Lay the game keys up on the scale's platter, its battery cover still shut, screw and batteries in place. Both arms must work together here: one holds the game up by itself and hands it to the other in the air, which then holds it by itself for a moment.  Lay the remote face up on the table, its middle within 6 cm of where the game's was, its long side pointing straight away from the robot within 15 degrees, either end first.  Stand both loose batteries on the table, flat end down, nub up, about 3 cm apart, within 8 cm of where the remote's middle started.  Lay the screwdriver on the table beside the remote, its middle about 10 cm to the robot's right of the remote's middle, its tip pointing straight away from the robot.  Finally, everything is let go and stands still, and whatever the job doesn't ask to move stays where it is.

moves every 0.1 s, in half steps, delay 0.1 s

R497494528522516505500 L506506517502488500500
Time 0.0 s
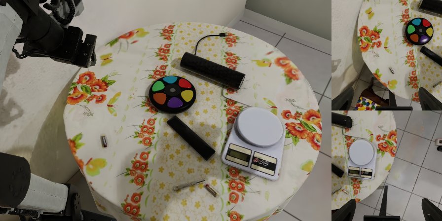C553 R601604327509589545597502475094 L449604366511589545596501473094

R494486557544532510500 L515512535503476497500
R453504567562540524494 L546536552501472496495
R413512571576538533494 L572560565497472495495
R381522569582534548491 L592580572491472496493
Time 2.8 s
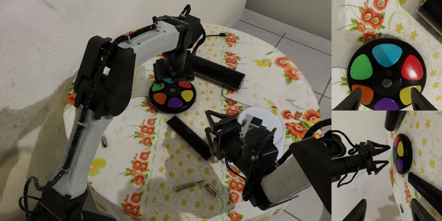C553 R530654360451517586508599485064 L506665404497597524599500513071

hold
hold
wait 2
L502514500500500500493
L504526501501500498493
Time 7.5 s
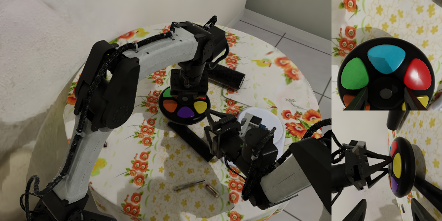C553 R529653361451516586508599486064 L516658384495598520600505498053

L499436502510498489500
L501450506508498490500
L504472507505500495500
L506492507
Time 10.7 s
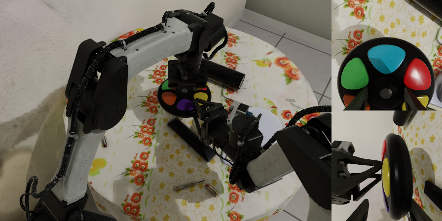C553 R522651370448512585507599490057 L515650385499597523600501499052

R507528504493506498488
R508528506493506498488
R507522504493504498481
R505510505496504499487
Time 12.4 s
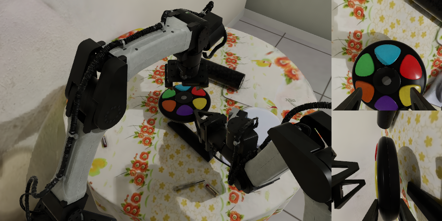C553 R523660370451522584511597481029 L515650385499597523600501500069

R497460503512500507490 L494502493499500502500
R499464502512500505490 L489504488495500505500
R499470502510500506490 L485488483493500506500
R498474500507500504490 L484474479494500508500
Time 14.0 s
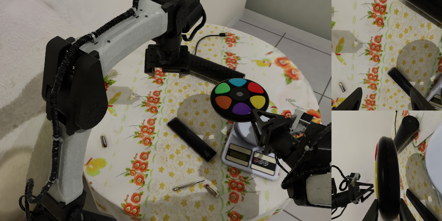C553 R563646359459516590511599487029 L502638387499597524600502497069

R586546448480494503490 L501492489499502494500
R552558454477490508490 L505490495
R504554466478484512490 L506494500
R481548474481482513490 L502498501
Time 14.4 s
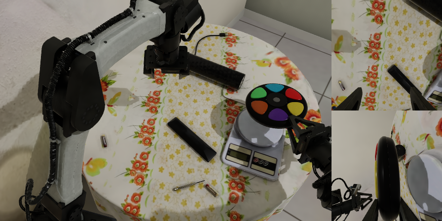C553 R583646354467518593513598486029 L502637385501597523600500496069

R475546482481484513490
R479546483481486513490
R482546484480488511490
R482546484481488513490
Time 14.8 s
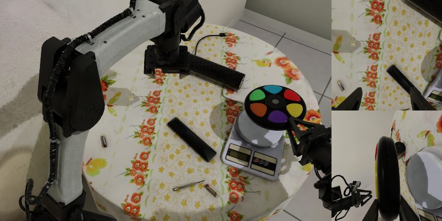C553 R582647353464518591514598486029 L502637385501597524600500496069

R486542485482492511490
R489532488486494510490
R494518491491496506490
R497512495495498503490
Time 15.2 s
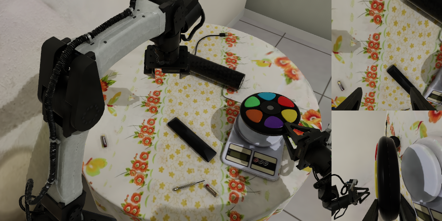C553 R580651352459522589510598481029 L502637385501597524600499496069

R499506496
hold
hold
hold
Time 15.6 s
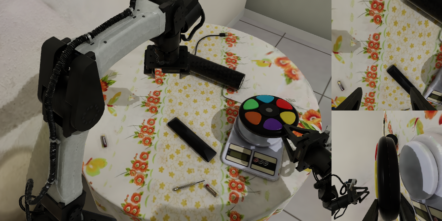C553 R580652351458523588509597479029 L502637385501597524600499496069

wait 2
R501502504505500497490
R504504507511500495490
R503520505509500496490
R501530504507500496490
R501524504507500496490
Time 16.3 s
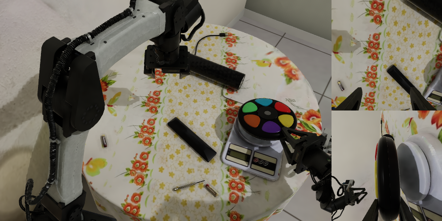C553 R580657351458524587508597477029 L502637385501597524600499496069

R501516504509500496490
R501508504509500496490
R500512500503502497490
R500508500503502497490
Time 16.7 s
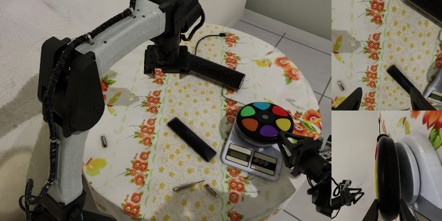C553 R580661352458523588509597478029 L502637385501597524600499496069

R500504500
R500508500501502498533
R502512500500502500533
R500518498498502500522
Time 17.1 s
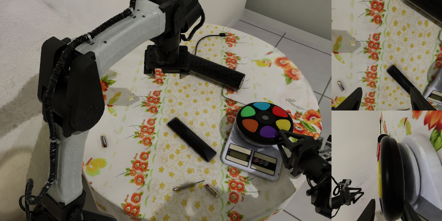C553 R580661352458522588510597480049 L502637385501597524600499496069

R500522498
R500514498
R500510498
R500504498
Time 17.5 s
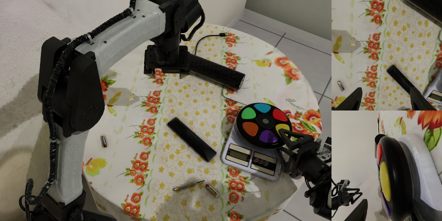C553 R580663352458523588509597479060 L502637385501597524600499496069

R500504498
R500506498
R500506498
R500506498
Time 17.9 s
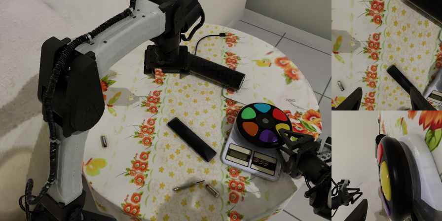C553 R580663352458522588510597480060 L502637385501597524600499496069

R500506498
R502504500
hold
hold
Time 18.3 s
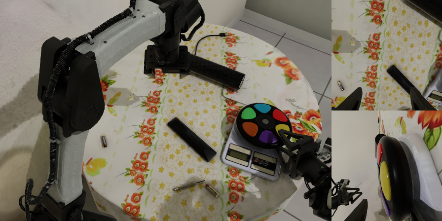C553 R580664351458522588510597480060 L502637385501597524600499496069

hold
R501508481496498501500 L503508503512472499500
R502512458494494501500 L506514509522444499500
R514520439487498505500 L516542482527422501500
R519526429482500509500 L529564460530412505500
R517506444482500500500 L535588442529410509500
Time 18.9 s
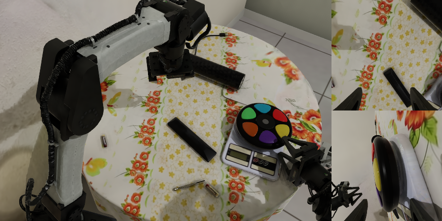C553 R583666346460525588508597476060 L504641382496595530599499517069

R510490456482498492500 L537596443533408508500
R509480469482498478500 L536612454532416511500
R517486475478500468500 L535638458525428517500
R533498484469502452500 L513636470516446521500
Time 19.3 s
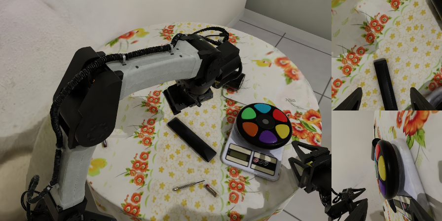C553 R586661341464531588517595474060 L514652371483591537587496549069

R546504486463504441500 L495614479512462522500
R551500491457498428500 L480568495510474516500
R552496495453494421500 L478540501508484515500
R542492504452486425500 L476530504506488515500
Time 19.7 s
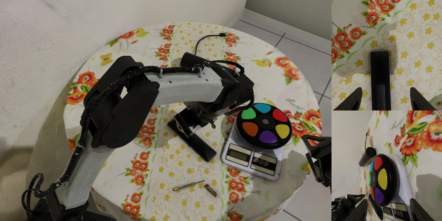C553 R595656343479548585545582465060 L518666367474589537578497562069

R532490506454482431500 L476530502504492516500
R523494502463484450500 L476530502502494516500
R515502500468486465500 L473532500502494516500
R505516488472492480500 L477530500500496516500
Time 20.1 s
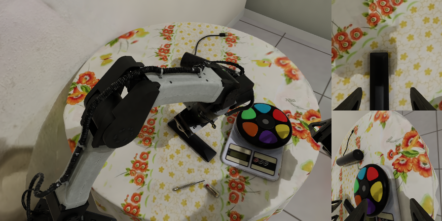C553 R601650348492563577572558461060 L517666368473588538576496564069

R499514486479494491500 L481522497499498513500
R497506486486496495500 L489508497500498508500
R496500491489498499500 L491498498
R497496495491498498500 L495496497
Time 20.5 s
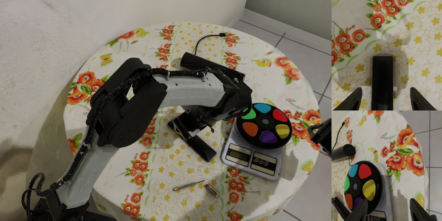C553 R601652347494569572576551459060 L515670368468587538575499566069

R497496497494498500500 L495496497
R495496497 L497498497
R493502496
R495504495
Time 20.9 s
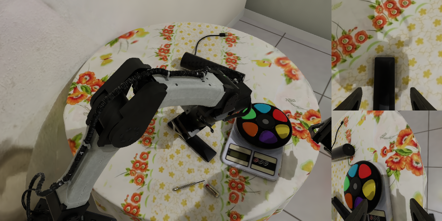C553 R602652347494570571576549458060 L514670368466586538575501566069

hold
hold
R500496502
L504498501
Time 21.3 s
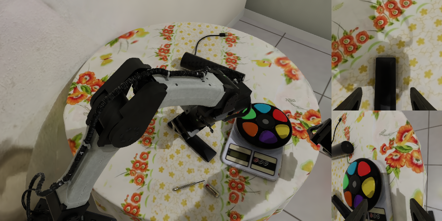C553 R601652346493571570576549458060 L514670368466586537575501566069

L504498501
hold
hold
hold
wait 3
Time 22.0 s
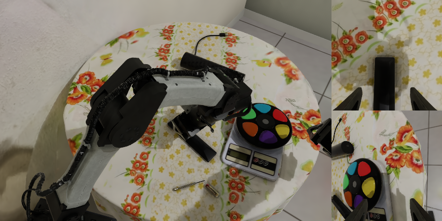C553 R601652346493571570576549458060 L514669368466586538575501566069

hold
L506514492499500496490
L513528484501498496490
L512544481501498496493
L509556479500500498500
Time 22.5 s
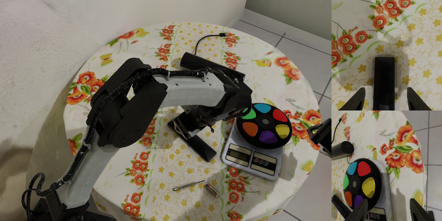C553 R601652346493571570576549458060 L515670368466586538575500566060

L502554483
L499544488498500499500
L500530492
L502522493
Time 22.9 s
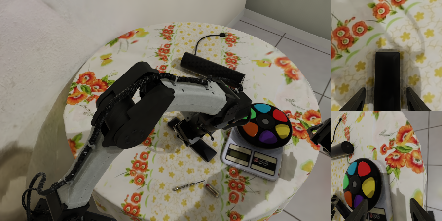C553 R601652346493571570576549458060 L515676366465586537575502566059

L502518493
L500518492
L500518492500500498489
L500516494500500498489
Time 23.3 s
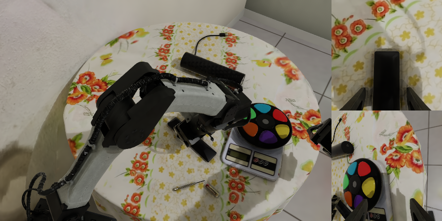C553 R601652346493571570576549458060 L515677366465586537575502566056

L505508495500500498485
L505504497500500498490
L501502498500500498481
L501504498498500500486
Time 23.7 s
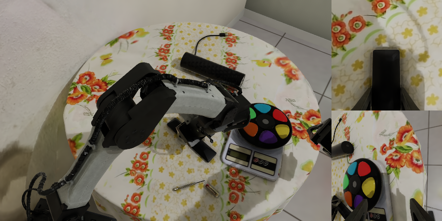C553 R601652346493571570576549458060 L515678365466586537575501566039

L500502498498500500487
L500502498498500500487
L500502498498500500487
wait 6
R482480517512502516500 L494484493497500503490
R463460532527502533500 L487464489496500507490
R434444543538496552500 L487442491495500505490
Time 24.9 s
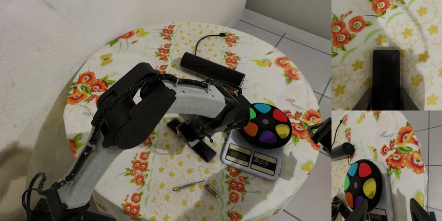C553 R601651347493570571575551458060 L515678365466586537575501566039

R408436544542488568500 L490420494
R382442538537478582500 L522400515505504488490
R367448535531468589500 L549384531514510474490
R360448535519460592500 L566352550525516444490
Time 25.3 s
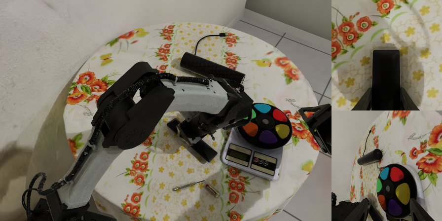C553 R589642355474549583557577472060 L516674364466588533575505566039

R360454535511454592500 L573320562536520421490
R361470537495448588505 L574306574545524400490
R363476538489444581505 L568312582549524391490
R370480543487448563500 L559340586550524393490
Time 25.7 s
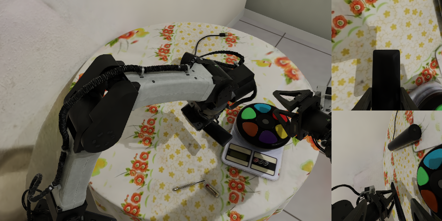C553 R568636363441526577524596485063 L525656367499590543576473559039

R378476549489454548500 L561356586551524392490
R404478536493466531500 L565358581553524392490
R428490524495476520500 L567346578557524389490
R463504509495486512500 L563332577561522390490
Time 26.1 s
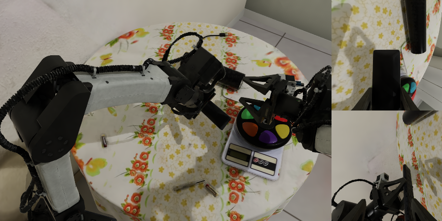C553 R550633371422514561505599484065 L527650374538578550561438550039

R484514502494490508500 L555324573563520389490
R496518499495494505500 L548328566563518396490
R497518497495494503500 L540332560561516398490
R497520497495494503500 L534364555554514412490
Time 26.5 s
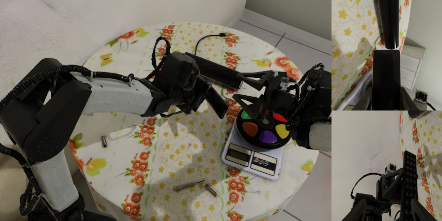C553 R547631372420512559502599484065 L531645382567550555534414537039

R497522497494494501500 L525408549543510425490
R499520496494494501500 L514434538535506444490
R500512498 L507440529530504455490
R501504498 L504416524532502463490
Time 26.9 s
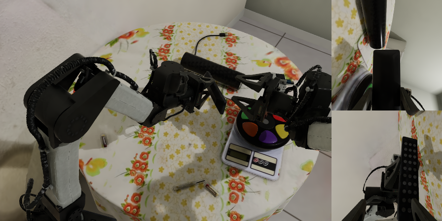C553 R546634372419512557502598482065 L534648387578531555515406531039

L501400522531500468490
R504502501 L497398521530498472490
R502502501 L495406520527496477490
L493412520526496479490
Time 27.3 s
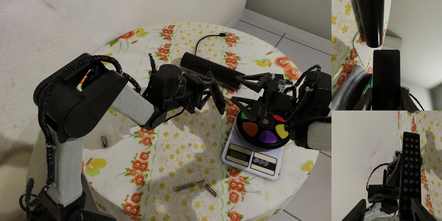C553 R546634372418512556501598482065 L536649388581524554509405529039

R500504500 L492414518526496479490
R502506500 L494418516524496480490
R502506500 L499424511522498482490
R500504500 L501436506519498485490
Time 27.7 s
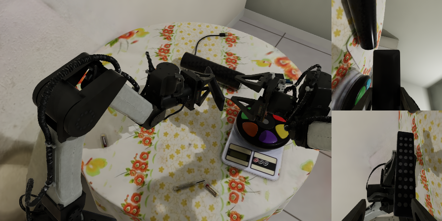C553 R546633372418512556502598482065 L535645390581519556506403525039

L500446502514500488490
L500460502511500493490
L500478500505500497490
L500496502
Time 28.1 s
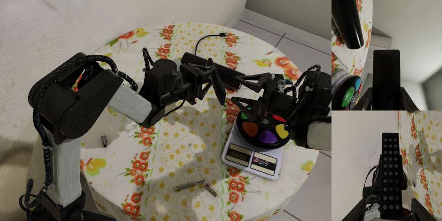C553 R546634372418512556502598481065 L535638390582510557500402518039

L500506502
L500508502
L500508502
L500508500
L500508502
L500508502
L500508500
L500508500
L500508500
L500508500
L500508500
L500506500
L500506500
L502504500
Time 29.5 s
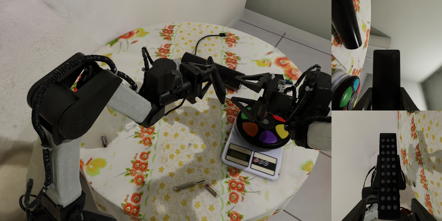C553 R546634372418512556502598481065 L535637390582510557499402518039

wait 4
R488504511
R476506520496502501500
R460506531496500501493
R445502534498498500493
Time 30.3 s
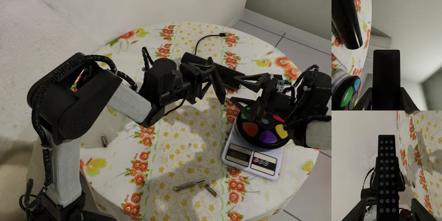C553 R545635373418513556502598480064 L535638390582511557500402518039

R446500532500496502500
R455500526
R473498517
R486490512
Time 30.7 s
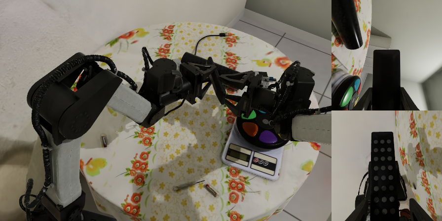C553 R537638377417514553503597477059 L535638390582511557500402518039

R492484510
R494482510506500500500
R494484508506500500490
R493486506504500501490
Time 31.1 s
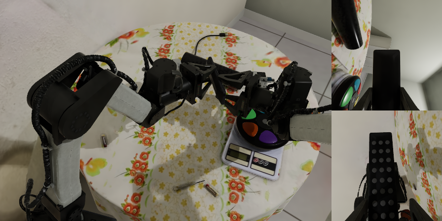C553 R536637378417515554502597477057 L535638390582511557500402518039

R493492504502500501484
R494494501502498501489
R497494503502500501481
R496498501500498502486
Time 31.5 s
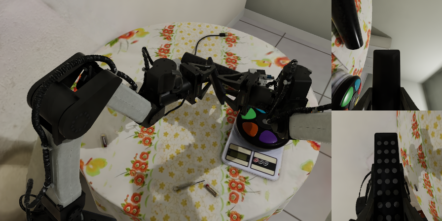C553 R536636378417514554502598479040 L535638390581511557500402518039

R496498501500498500486
R498498500500500500487
hold
hold
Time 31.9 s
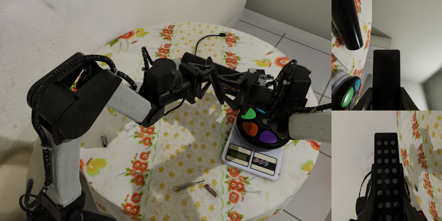C553 R536636379417513554502598479040 L534638390581511557500402518039

L500500502500498498532
L500500502500500498532
L499500502500498498522
L498504500
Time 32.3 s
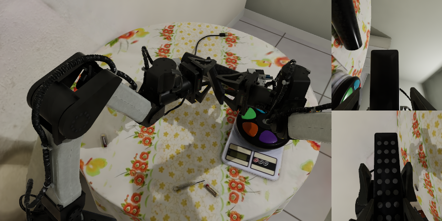C553 R535636378417513554502598479040 L535637391581510557500402517069

L500504498
L498506500
L498504500
L498502499500500500500
